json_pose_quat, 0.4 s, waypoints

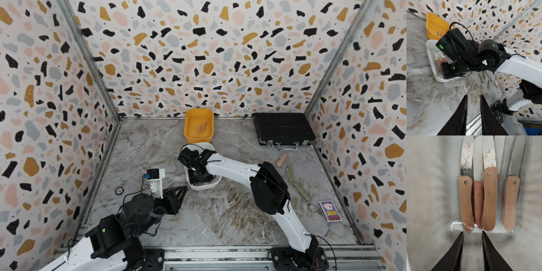R 316 69 39, 26 2 -97, 21 -98 3, 31. L 165 129 250, 71 -63 -31, -29 -67 68, 22. Camera -126 67 871, 65 -1 -76, -1 -100 1
{"right": {"position": [0.316, 0.069, 0.039], "rotation": [0.002, 0.986, 0.109, 0.129], "gripper": 0.031}, "left": {"position": [0.165, 0.129, 0.250], "rotation": [0.405, 0.809, 0.031, 0.425], "gripper": 0.022}}

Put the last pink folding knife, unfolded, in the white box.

{"right": {"position": [0.319, 0.064, 0.082], "rotation": [-0.027, 0.981, 0.101, 0.162]}, "left": {"position": [0.170, 0.124, 0.249], "rotation": [0.406, 0.808, 0.031, 0.425]}}
